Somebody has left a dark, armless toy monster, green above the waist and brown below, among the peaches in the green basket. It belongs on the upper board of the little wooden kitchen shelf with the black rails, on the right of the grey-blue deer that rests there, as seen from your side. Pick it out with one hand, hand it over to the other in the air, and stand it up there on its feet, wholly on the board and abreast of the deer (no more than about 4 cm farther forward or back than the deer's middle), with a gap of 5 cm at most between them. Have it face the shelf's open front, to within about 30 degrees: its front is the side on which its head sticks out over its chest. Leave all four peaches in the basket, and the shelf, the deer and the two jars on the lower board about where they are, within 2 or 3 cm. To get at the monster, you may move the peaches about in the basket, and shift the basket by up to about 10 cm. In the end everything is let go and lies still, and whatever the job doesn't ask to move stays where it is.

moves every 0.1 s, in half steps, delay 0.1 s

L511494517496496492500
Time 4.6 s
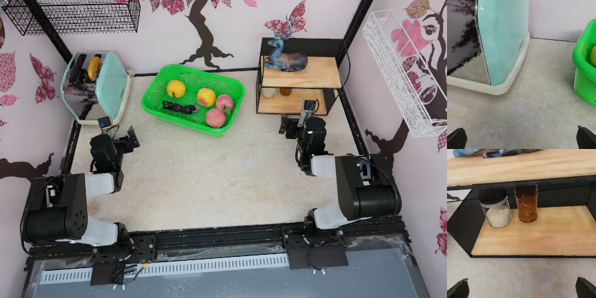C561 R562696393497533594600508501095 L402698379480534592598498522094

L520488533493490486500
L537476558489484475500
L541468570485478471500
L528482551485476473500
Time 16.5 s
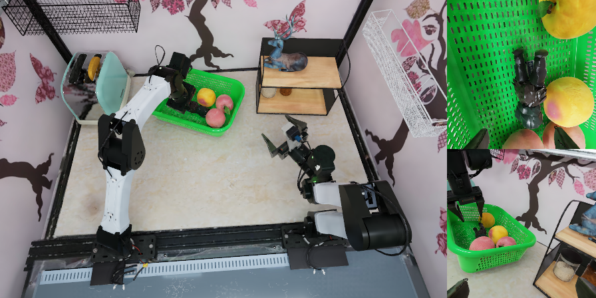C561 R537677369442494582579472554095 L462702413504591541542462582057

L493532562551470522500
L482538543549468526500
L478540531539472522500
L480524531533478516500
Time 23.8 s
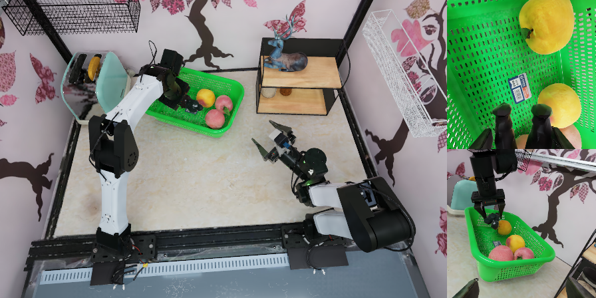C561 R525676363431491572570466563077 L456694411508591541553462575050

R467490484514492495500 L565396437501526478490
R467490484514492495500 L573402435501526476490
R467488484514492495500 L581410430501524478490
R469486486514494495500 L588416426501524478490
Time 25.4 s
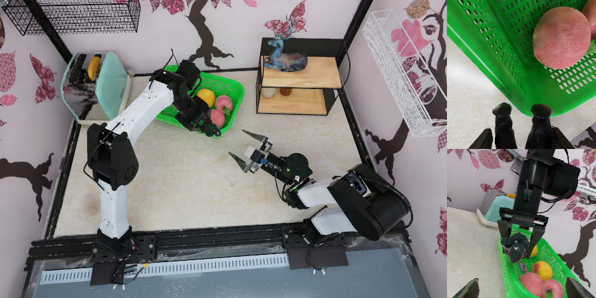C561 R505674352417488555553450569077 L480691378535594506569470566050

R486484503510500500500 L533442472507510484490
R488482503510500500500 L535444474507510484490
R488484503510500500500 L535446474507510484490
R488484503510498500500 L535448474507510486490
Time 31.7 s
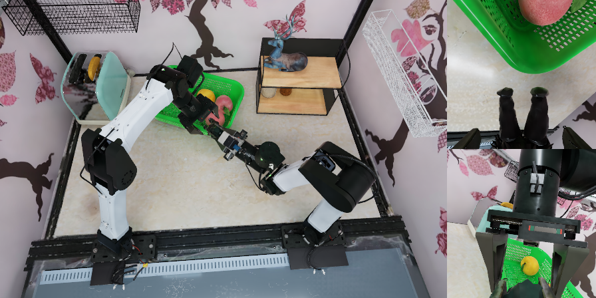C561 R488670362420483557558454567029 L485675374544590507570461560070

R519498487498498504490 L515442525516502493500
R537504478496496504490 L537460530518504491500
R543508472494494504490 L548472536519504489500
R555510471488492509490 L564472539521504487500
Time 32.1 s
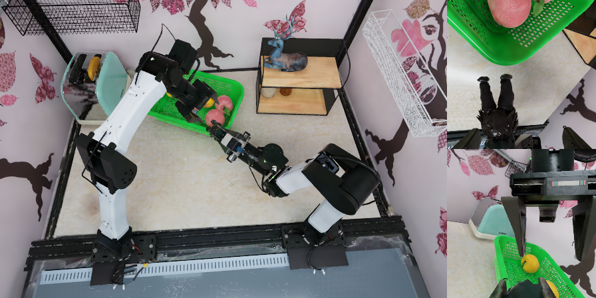C561 R493671359420484557558454568029 L488666377548587514569453555070

R564512467483490513490 L578468538525504485500
R576516462477490515490 L586464538527504483500
R551508470483490511490 L564472533521502485500
R551504480479492515490 L567474531521500485500
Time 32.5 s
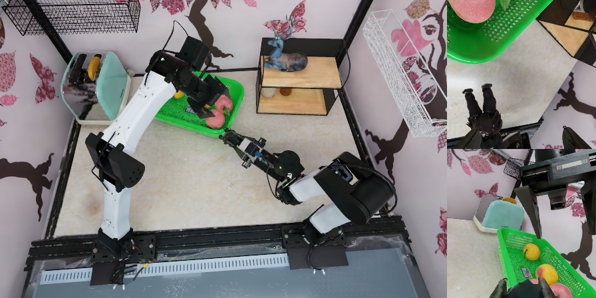C561 R504674355420485558559463572029 L499663379554582518569444547070

R559508491475494517490 L575476526521500485500
R574518496467498516490 L587472526523500483500
R574516506465502516490 L599472519527502483500
R568514511465504516490 L601474515529502483500
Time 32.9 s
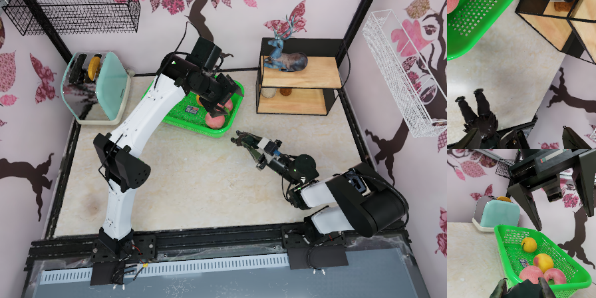C561 R515673356422484561563472573029 L507661379558579521567439542070

R559524517461504514490 L593476516529500483500
R561534527457508514490 L589482514527498485500
R562536535453512514490 L587492514525498485500
R554534535457512514490 L575498516523496487500
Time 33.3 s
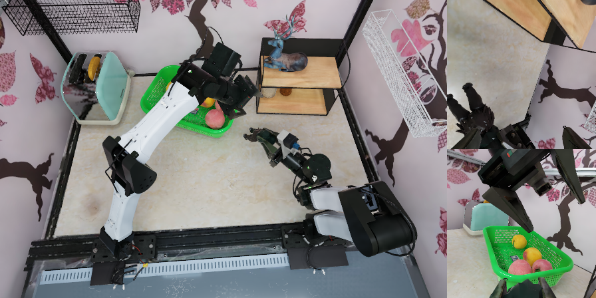C561 R528672360429485569571487569029 L523658375565571527565430530070

R556524539459516514490 L565502517519496489500
R560518547461518514490 L557500519519496489500
R560510549465520514490 L549496520517496489500
R562504551465520514490 L537496522512494491500
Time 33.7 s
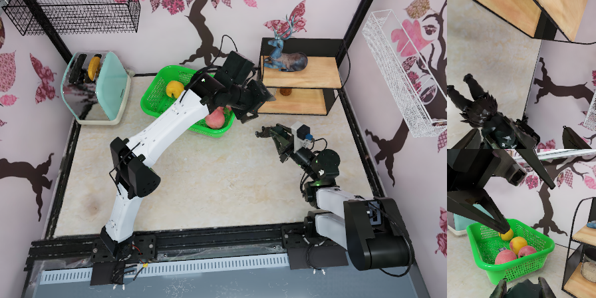C561 R539672366439490579579499561029 L530659374567568530563427525070

R564506551463522516490 L525496521510494492500
R564502549465522514490 L519496523508494492500
R566498547467524514490 L515496523506494494500
R570496549465526514490 L513496519506494494500
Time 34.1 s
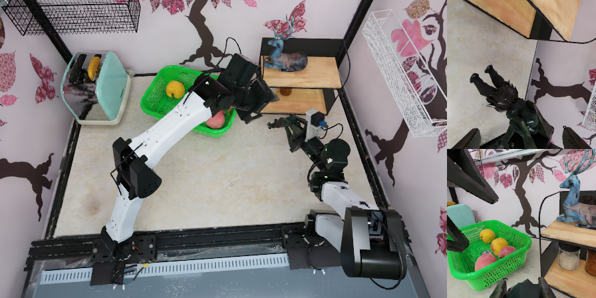C561 R549669373450496586586510551029 L532659374568567531562426524070

R570494547467526514490 L513496519506494494500
R574486548467528514490 L511494517506496494500
R574486548469530515490 L510496510
R576482548469532513490 L506502504
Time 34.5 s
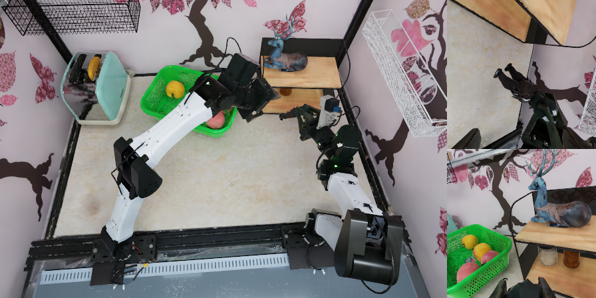C561 R560663380462503592591518537029 L533659377569564534560423523070

R576480548469532511490 L504502500
R578482548467532510490
R578484548465532510490
R556502535469524511490
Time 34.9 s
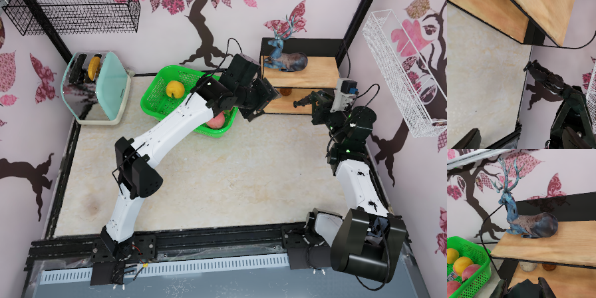C561 R571655387476509597595522522029 L534659377569564535560423523070

R552502537470522509490
R554498541470524507490
R564482551468528504490
R552486537476522503490
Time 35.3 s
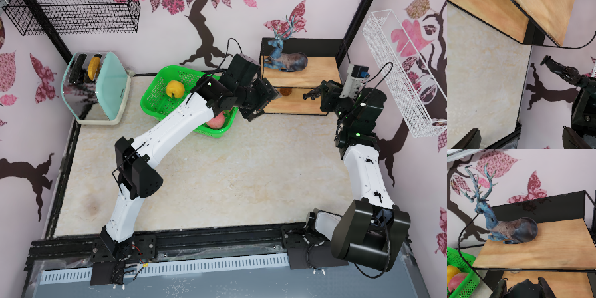C561 R577651393484518597596525511029 L534659377569564535560423523070

R550492540474522501490
R548502548470522499490
R553494563466522496490
R542498546474518495490
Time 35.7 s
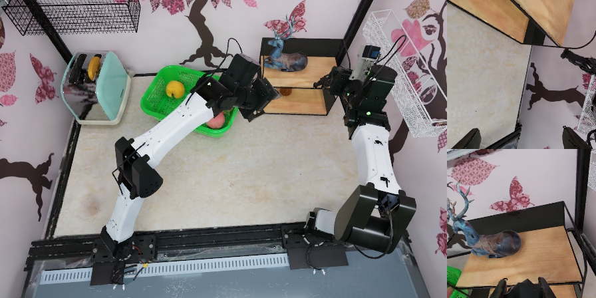C561 R585644402496527596597525497029 L534659377569564535560423523070

R532504548474516493490
R525514557470514491490
R524512579469514488490
R519516559474512491490
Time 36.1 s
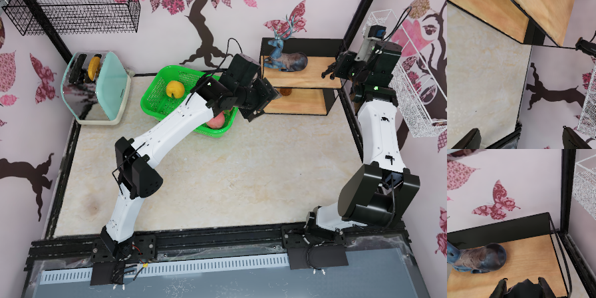C561 R590640412504536593597519489029 L534659377569564535560423523070

R511528555474510491490
R505536560475508489490
R502534582475508485490
R501534562479506489490
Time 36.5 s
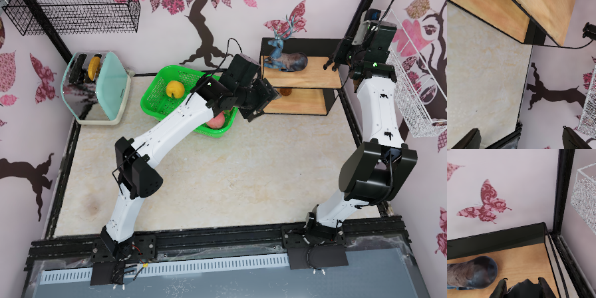C561 R591641423509542590598513484029 L534659377568564535560423523070

R498542550479506489490
R498542540480506491490
R494536546483504489490
R492538542484502491490
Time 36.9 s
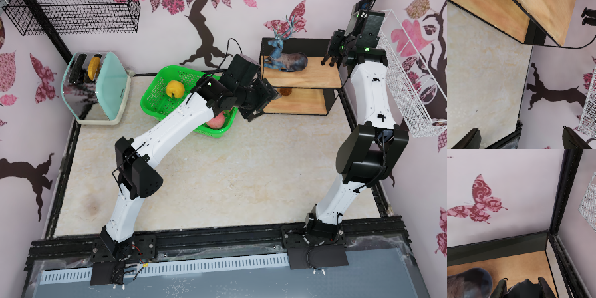C561 R590644431512547587598507482029 L534659377568564535560423523070

R495538530486502493490
R497536524488502493490
R497530522488502495490
R495526524490502496490
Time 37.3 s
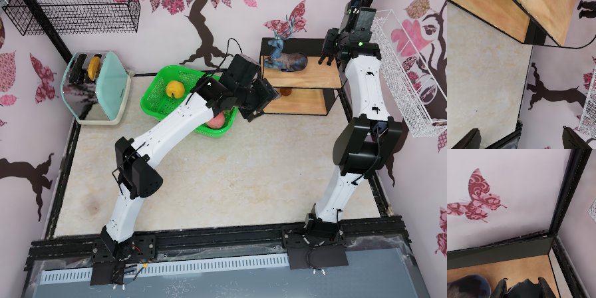C561 R589647434514550586598504482029 L534659377568564535560423523070

R493528522490502496490
R493532520490502496490
R495532520490500496490
R497530518492500498490
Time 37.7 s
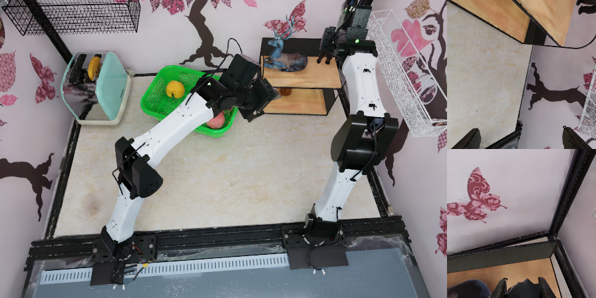C561 R588648437515551585598502482029 L534659377568564535560423523070

R497526514492500498490
R498522510494502498490
R498520508494502498490
R498520508494502498490
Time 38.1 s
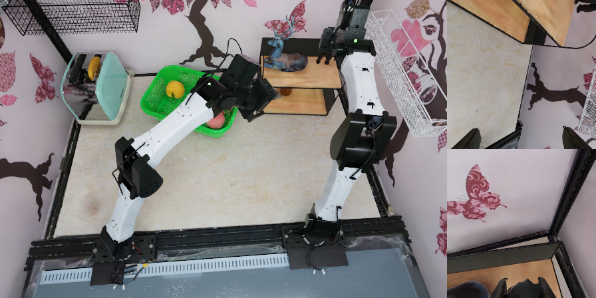C561 R588649438515551585598501482029 L534659377568564535560423523070

R498520508494500500490
R500520508494500500490
R500518506
R498514504
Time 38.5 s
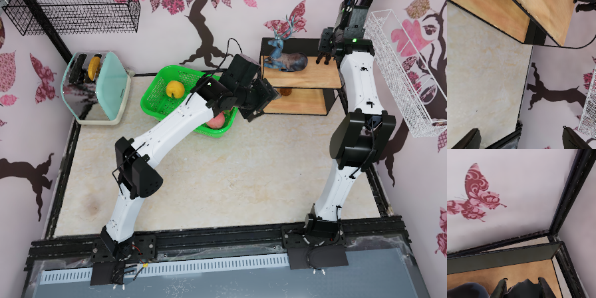C561 R588650439515553584598501482029 L534659377568564535560423523070

R498506500
hold
R500496500
R502496500
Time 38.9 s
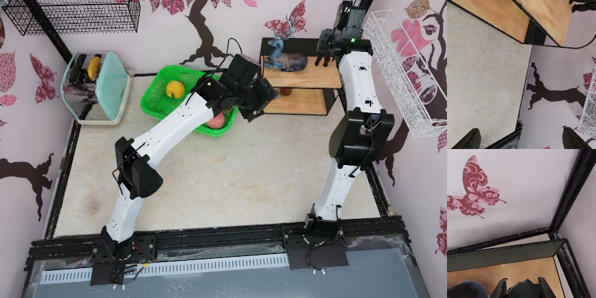C561 R587652439515554583598501482029 L534659377568564535560423523070

hold
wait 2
R502508500496502502490
R504516502494500502490
R504522502492500504490
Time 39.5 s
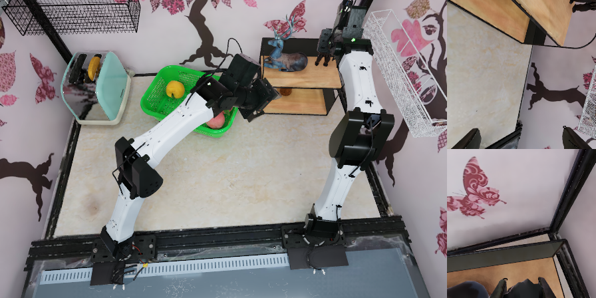C561 R587651439515554583598500482029 L534659377569564535560423523070

R504530502490500504490
R504530500490500504490
R502528500494500504490
R502526498
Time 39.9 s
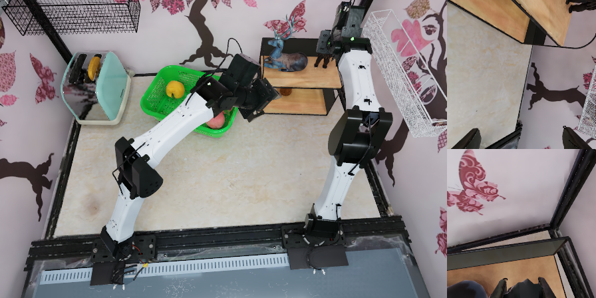C561 R587654440515557581598500482029 L534659377569564535560423523070

R500522500
R502520500
R502512500
R502510500
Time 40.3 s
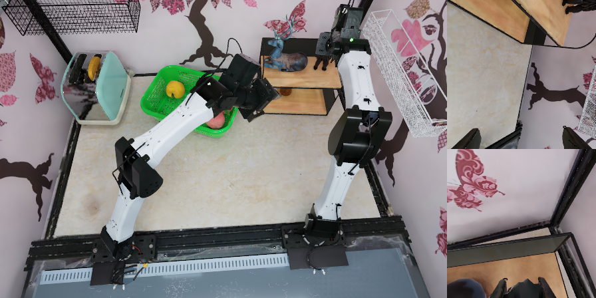C561 R587656439515558580598500482029 L534659377569564535560423523070

R500510500
R500510500
R500508498
R500508496
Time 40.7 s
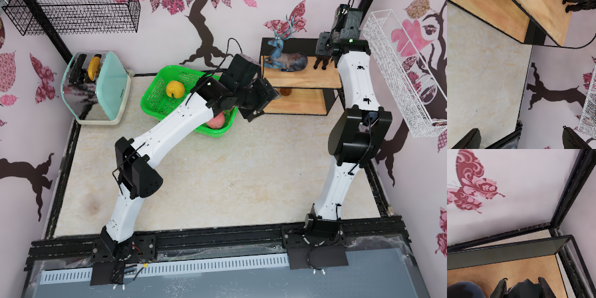C561 R587656440515557581598500482029 L534659377569564535560423523070

R500510494
R500510492
R500510492
R498508492
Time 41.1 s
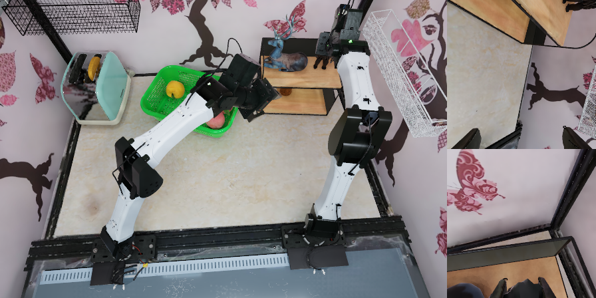C561 R588656440515556582598500482029 L534659377569564535560423523070

R498510494
R498510494
R498508494
R498508494494500502537
R498508494494500502537
R498508494496500500530
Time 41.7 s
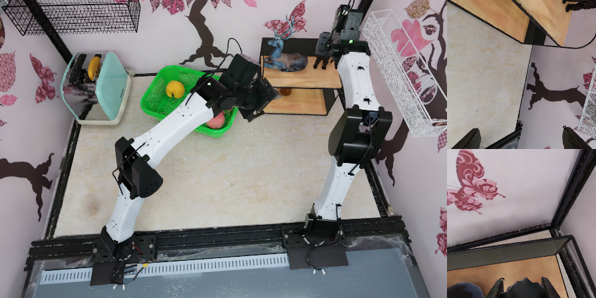C561 R587658439514559579598501482063 L534659377569564535560423523070

R502494504
R502486508506500498500
R502482508508500498500
R502482508508500498500
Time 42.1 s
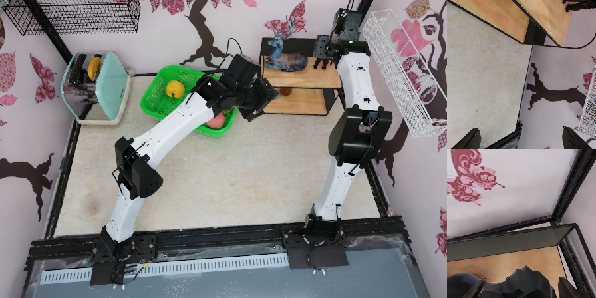C561 R587659438514561578598501482064 L534659377569564535560423523070

R499474488506500498500
R496468464506500498500
R491462443
R491454439506500498500
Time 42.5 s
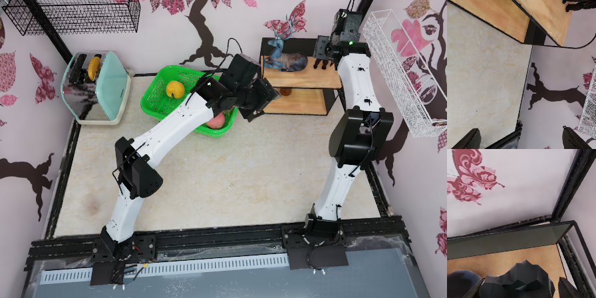C561 R587659434514561578598501482064 L534659377569564535560423523070

R490450449508500498500
R492466460
R494482468
R495492476
